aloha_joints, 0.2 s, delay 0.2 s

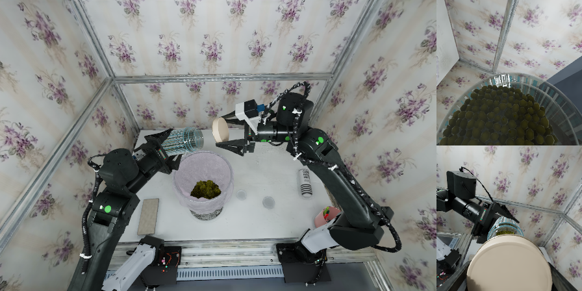R joints 39 87 114 -34 -44 -18, 221 34 526, 11 99 -8, 97 -9 25, 75. L joints -15 47 71 -27 16 -113, 246 183 456, 85 -53 -5, 24 31 92, 76. Camera -127 53 878, 64 -2 -77, -2 -100 0
[-0.270, 0.818, 1.236, -0.469, 0.281, -1.968, 0.81, 0.678, 1.520, 1.983, -0.586, -0.775, -0.321, 0.80]

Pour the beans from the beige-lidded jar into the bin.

[-0.141, 0.796, 1.195, -0.438, 0.427, -1.678, 0.63, 0.546, 1.548, 1.945, -0.865, -0.802, -0.435, 0.63]
